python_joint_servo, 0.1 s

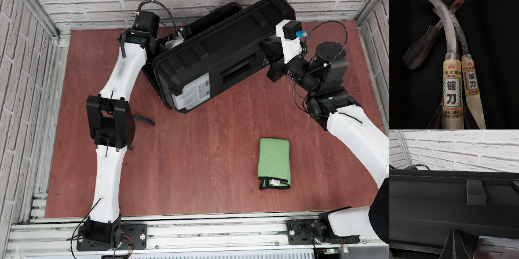R joints 13 89 61 17 -26 -5, 461 -132 283, 77 61 -19, 62 -79 -2, 0. L joints -12 153 142 -58 34 45, 554 90 64, 17 -61 -77, -91 -41 12, 23. Camera 10 50 915, 33 1 -94, -3 -100 -2
right.servo_j([0.218, 1.554, 1.067, 0.292, -0.448, -0.080])
right.gripper.move(0.000)
left.servo_j([-0.208, 2.662, 2.478, -1.009, 0.596, 0.785])
left.gripper.move(0.023)

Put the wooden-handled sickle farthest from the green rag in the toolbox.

left.servo_j([-0.219, 2.677, 2.450, -0.996, 0.632, 0.799])
left.gripper.move(0.039)
